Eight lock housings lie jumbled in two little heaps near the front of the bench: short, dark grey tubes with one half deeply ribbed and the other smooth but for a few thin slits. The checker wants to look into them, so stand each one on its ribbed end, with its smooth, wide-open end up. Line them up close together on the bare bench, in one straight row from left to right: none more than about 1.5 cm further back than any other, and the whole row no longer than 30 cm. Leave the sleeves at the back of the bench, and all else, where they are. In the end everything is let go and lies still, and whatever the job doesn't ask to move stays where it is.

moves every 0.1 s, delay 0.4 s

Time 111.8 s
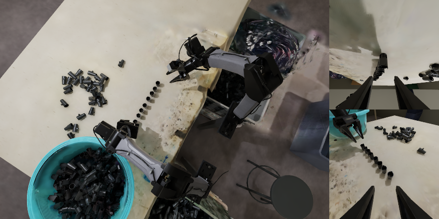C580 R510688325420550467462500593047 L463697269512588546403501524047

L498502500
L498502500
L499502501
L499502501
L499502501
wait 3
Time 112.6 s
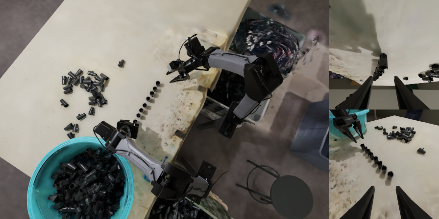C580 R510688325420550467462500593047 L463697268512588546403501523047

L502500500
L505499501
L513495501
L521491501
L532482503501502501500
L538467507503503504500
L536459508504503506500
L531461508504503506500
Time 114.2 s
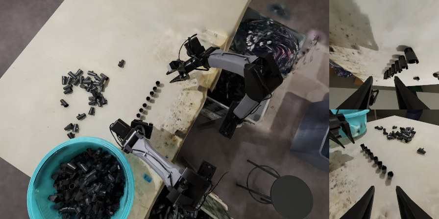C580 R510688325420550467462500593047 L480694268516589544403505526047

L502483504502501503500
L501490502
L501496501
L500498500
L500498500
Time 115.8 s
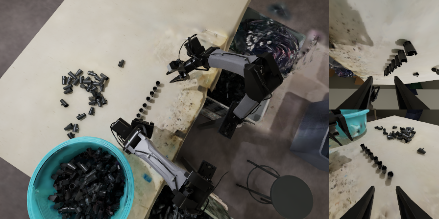C580 R510688325420550467462500593047 L481690269513588545404501526047

hold
hold
hold
hold
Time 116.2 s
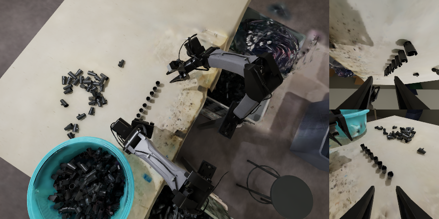C580 R510688325420550467462500593047 L481690269514588545404501526047

hold
hold
hold
hold
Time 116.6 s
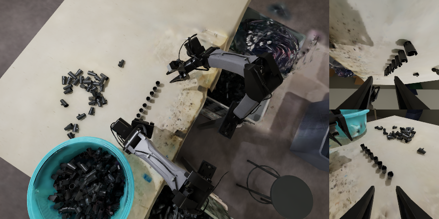C580 R510688325420550467462500593047 L481690269514588545404501527047

hold
hold
hold
hold
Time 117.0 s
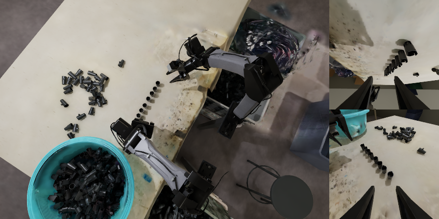C580 R510688325420550467462500593047 L481690269514588545404501527047

done
